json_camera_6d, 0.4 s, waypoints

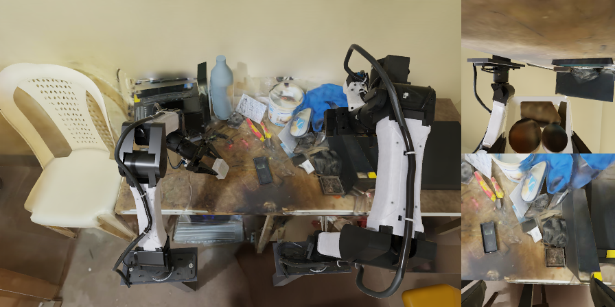R 291 -68 671, 0 6 100, 100 -3 0, 92. L -44 43 861, 85 49 17, 34 -78 53, 50. Camera 845, 0 -53 -85
{"right": {"position": [0.291, -0.068, 0.671], "rotation": [-0.026, -0.998, 0.061, 1.000, -0.026, 0.001], "gripper": 0.092}, "left": {"position": [-0.044, 0.043, 0.861], "rotation": [-0.394, 0.389, 0.833, 0.340, -0.780, 0.525], "gripper": 0.050}}

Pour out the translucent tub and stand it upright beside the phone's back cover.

{"right": {"position": [0.291, -0.068, 0.671], "rotation": [-0.025, -0.998, 0.060, 1.000, -0.025, 0.001], "gripper": 0.092}, "left": {"position": [-0.042, 0.033, 0.858], "rotation": [-0.357, 0.388, 0.850, 0.323, -0.802, 0.502], "gripper": 0.045}}
